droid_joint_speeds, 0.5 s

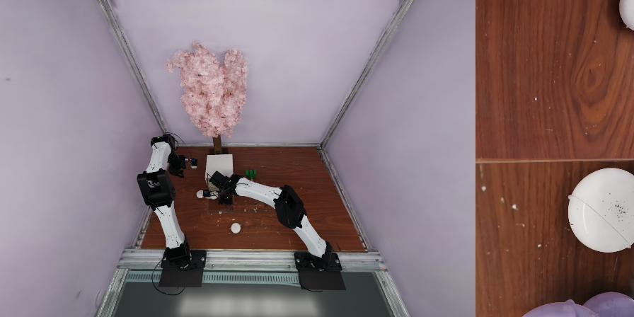R joints 58 133 113 -52 3 -34, 281 141 60, 20 24 -95, 98 1 20, 49. L joints 13 122 114 -82 8 102, 404 376 135, 4 -14 -99, -100 -4 -4, 53. Camera -116 50 876, 64 2 -77, 1 -100 -1

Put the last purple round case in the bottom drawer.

[0.00, 0.05, -0.06, 0.13, 0.00, -0.01, 0.56, 0.00, 0.03, 0.02, 0.00, 0.00, -0.01, 0.40]
